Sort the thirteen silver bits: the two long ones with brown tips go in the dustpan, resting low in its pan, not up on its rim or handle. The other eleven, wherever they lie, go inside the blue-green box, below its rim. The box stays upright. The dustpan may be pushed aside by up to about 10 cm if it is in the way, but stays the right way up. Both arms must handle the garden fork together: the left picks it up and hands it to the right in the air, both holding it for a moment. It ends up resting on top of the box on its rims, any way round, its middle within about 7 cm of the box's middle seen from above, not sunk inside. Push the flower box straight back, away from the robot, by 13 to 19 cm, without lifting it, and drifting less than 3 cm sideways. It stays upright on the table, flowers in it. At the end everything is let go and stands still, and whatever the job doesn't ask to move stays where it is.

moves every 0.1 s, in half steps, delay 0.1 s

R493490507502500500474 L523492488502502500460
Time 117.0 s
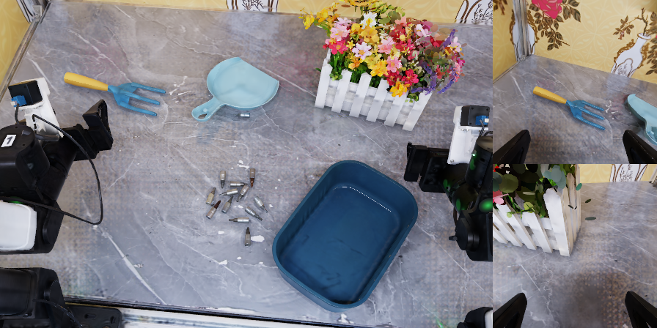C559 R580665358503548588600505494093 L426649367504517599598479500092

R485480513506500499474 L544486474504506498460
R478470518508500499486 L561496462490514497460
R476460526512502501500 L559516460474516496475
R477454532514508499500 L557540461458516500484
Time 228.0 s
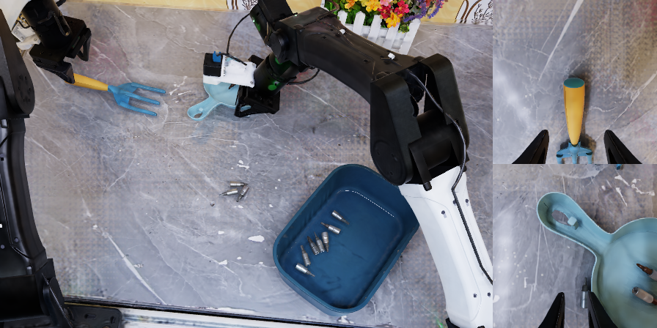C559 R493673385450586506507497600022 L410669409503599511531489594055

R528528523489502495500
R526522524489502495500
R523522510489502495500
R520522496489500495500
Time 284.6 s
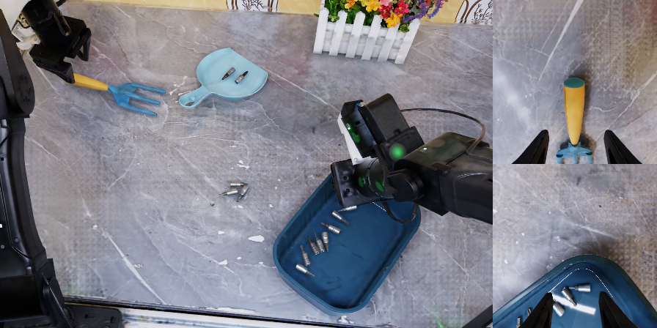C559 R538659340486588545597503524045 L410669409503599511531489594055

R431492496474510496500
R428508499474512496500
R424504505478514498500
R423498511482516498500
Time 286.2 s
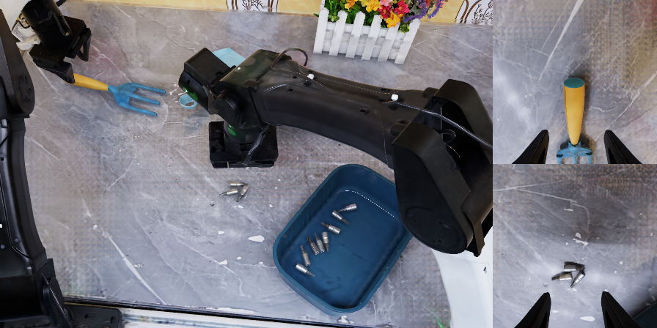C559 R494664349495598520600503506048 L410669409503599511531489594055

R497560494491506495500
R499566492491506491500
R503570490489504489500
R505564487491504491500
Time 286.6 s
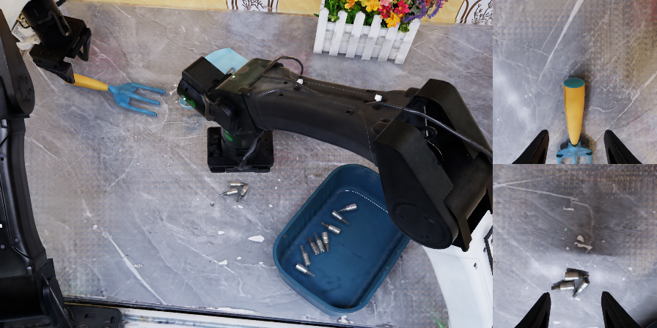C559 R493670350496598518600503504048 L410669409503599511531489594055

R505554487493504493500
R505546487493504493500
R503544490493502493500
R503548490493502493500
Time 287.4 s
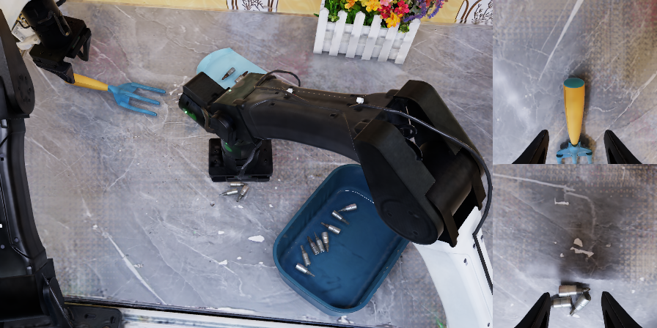C559 R494676349498599516600501503048 L410669409503599511531489594055

R505532487493502493500
R505532487493502493500
R505530487493502493500
R505526487493502493500
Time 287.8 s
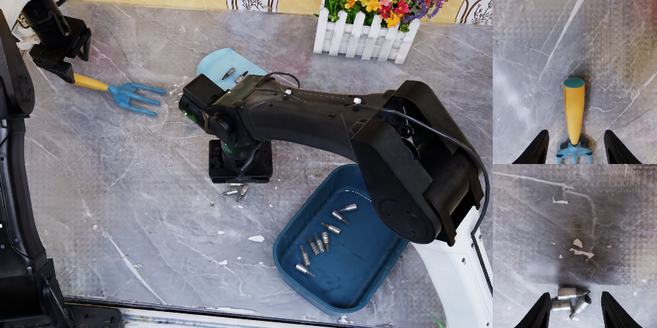C559 R494678349499599516600501503048 L410669409503599511531489594055

R501514492
hold
R500496500
R500496500
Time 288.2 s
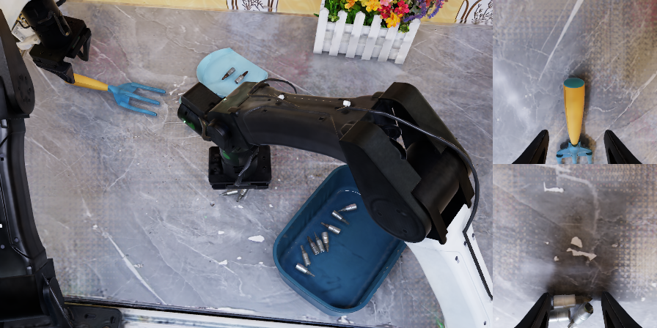C559 R494681348501599514600499502048 L410669409503599511531489594055

R500496502
R500496502
R498496502
hold
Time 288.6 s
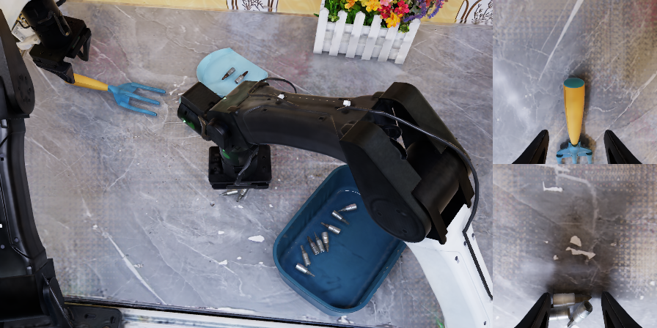C559 R494681348501599513600498502048 L410669409503599511531489594055

hold
hold
hold
R500500502500498502460
R500500502500498502460
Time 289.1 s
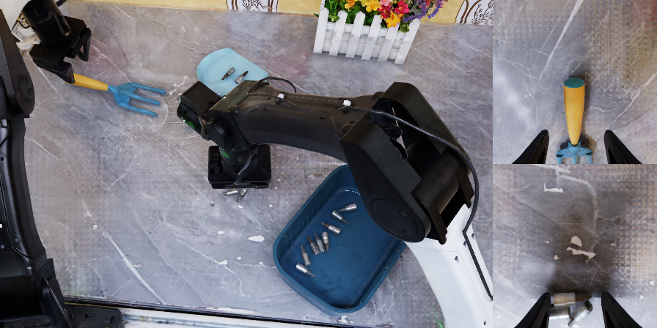C559 R494681348501599513600498502041 L410669409503599511531489594055

R500500500502500502467
R500500502502500500467
R500500500500500500467
R496464502504500504490
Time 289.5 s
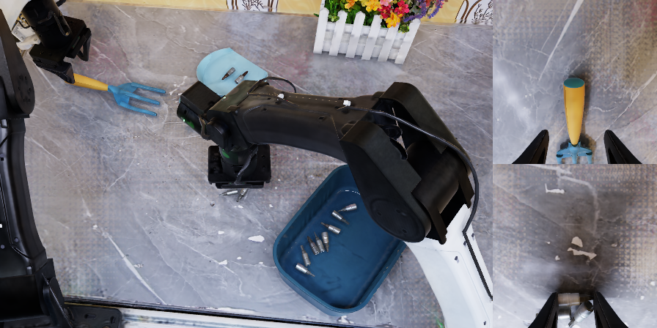C559 R494681348501599514600499502033 L410669409503599511531489594055

R493428507509500509490
R494394505511492511490
R494362505513486515490
R509360493513476515490
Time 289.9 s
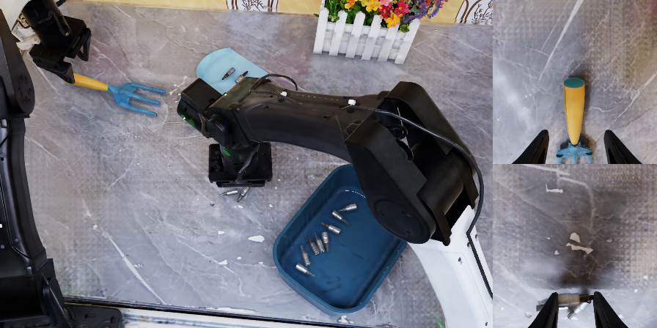C559 R494676348500599514600499503033 L410669409503599511531489594055

R526378479511470511490
R550416459507464505490
R565450446504462500490
R571470443504460500490
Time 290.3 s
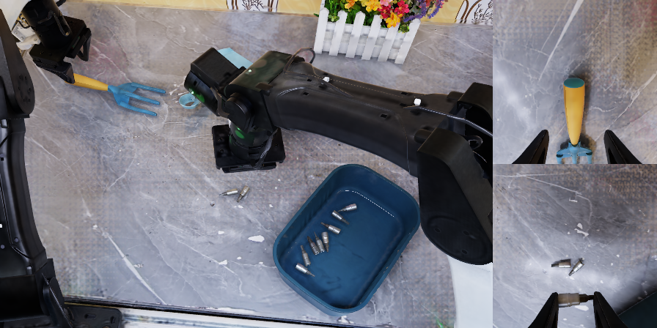C559 R497660344492598519598504517033 L410669409503599511531489594055

R568470449506462503490
R560466456511460507490
R555466461513460509490
R553472461515460509490
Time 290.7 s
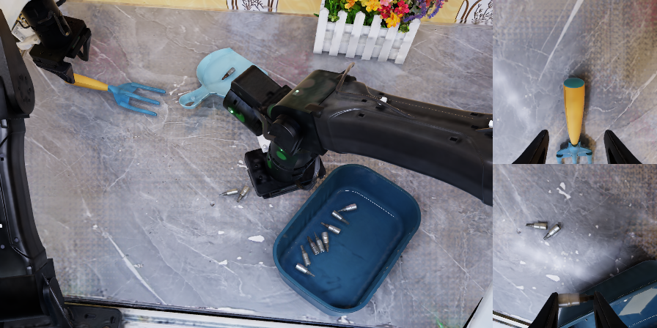C559 R510658334491598517594502535033 L410669409503599511531489594055

R554478459513460509490
R554490457513460509490
R554498459515460509490
R547518463515460507490
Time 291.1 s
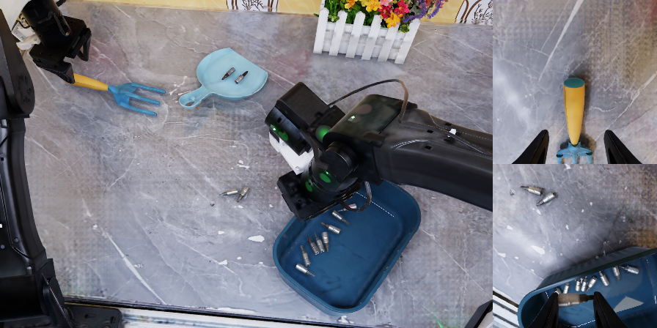C559 R520657325486597519585502552033 L410669409503599511531489594055

R537534470515460507490
R519546486513464505490
R504546498509472505490
R493536509509478507490
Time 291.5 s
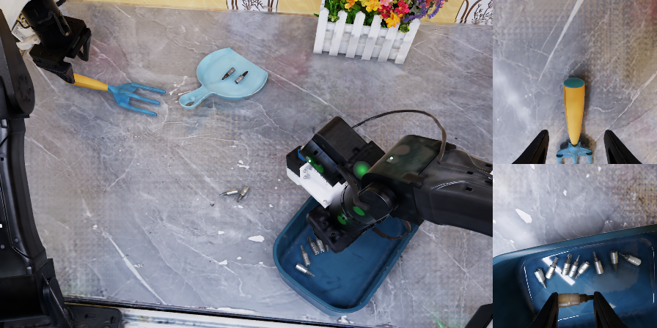C559 R529664318485597518575499566033 L410669409503599511531489594055

R487520513509484507490
R491522509505490506490
R493522507502494504490
R496524502
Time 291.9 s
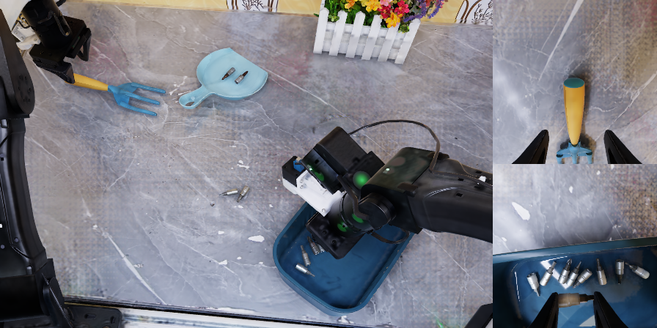C559 R528669319483597519570498572033 L410669409503599511531489594055

R498522502498498502490
R498520502
R496518502
R498518500498500502490
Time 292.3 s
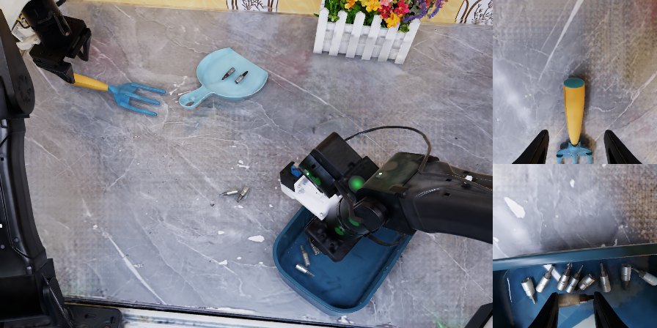C559 R528672319483597518569498572033 L410669409503599511531489594055

R500516500
R498512500
R498506500
hold
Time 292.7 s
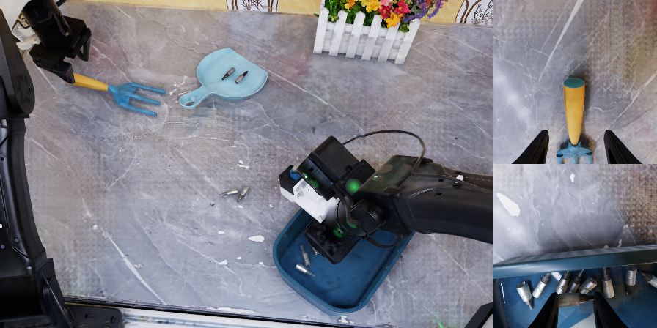C559 R528675319484597518569498572033 L410669409503599511531489594055

hold
hold
hold
hold
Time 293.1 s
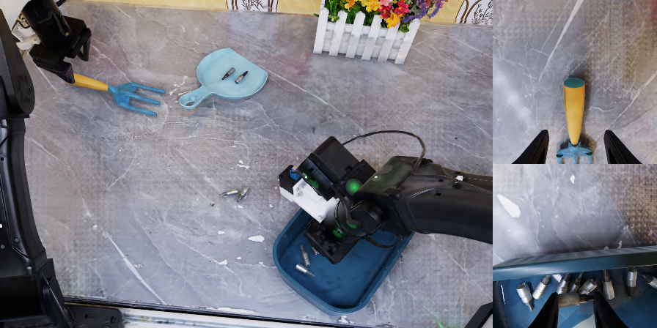C559 R528675319484597518569498572033 L410669409503599511531489594055

hold
hold
hold
hold
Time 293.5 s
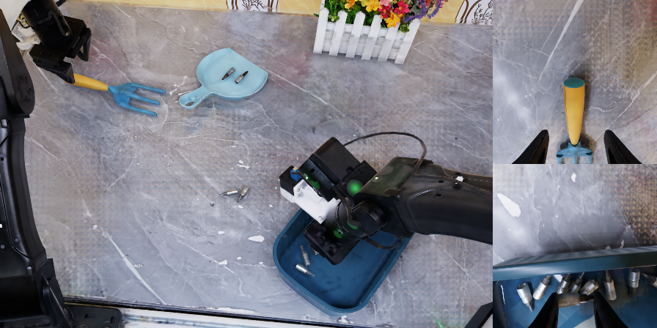C559 R528675319483597517569499572033 L410669409503599511531489594055

hold
R502498500500500500514
R502498502500500500512
R500498500500500500511
hold
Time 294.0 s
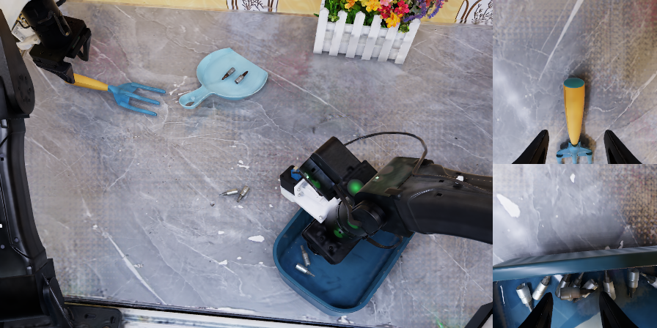C559 R528675319483597517569500572044 L410669409503599511531489594055

hold
hold
R496460502504496504500
R493424507509492505500
R481400514510478501500
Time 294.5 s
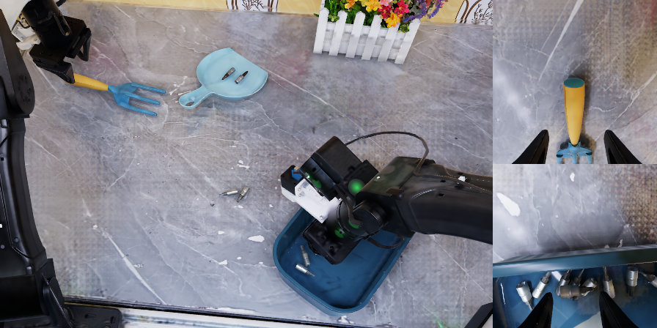C559 R528674319482597517569499573044 L410669409503599511531489594055

R470394523507464493500
R456428526502454484475
R452462527496450476475
R446502525491446473486
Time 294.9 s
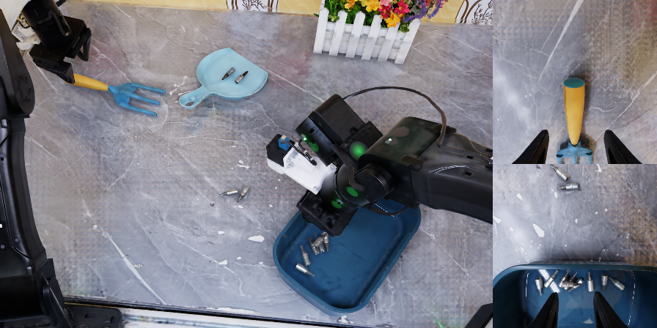C559 R522657325478595521557495582027 L410669409503599511531489594055

R440518528494446474500
R437524532496444478500
R433524534496444480500
R429524539496442482500
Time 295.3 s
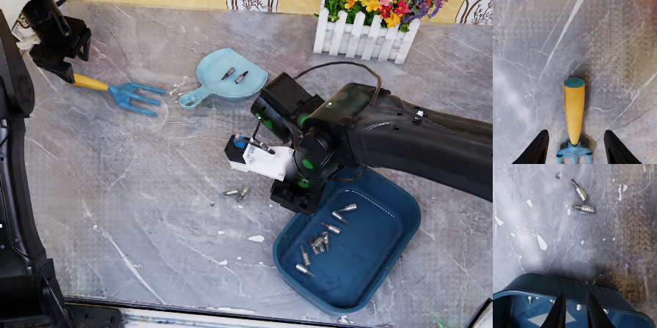C559 R512660331485598514534492594020 L410669409503599511531489594055

R429526537496442482500
R431530535496442482500
R433532530494442482500
R436538528492442481500
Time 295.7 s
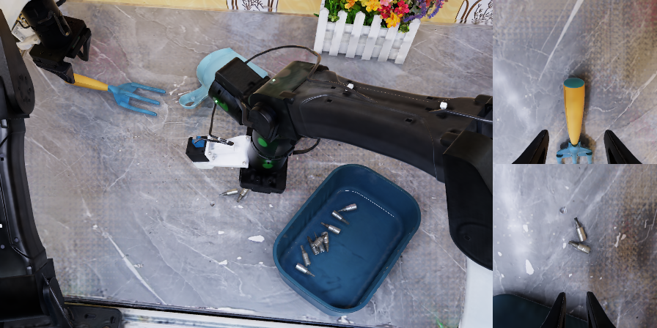C559 R500663339488599510508491599020 L410669409503599511531489594055

R442540525492444481500
R465534511492458483500
R484542498490468483500
R499548488488476483500
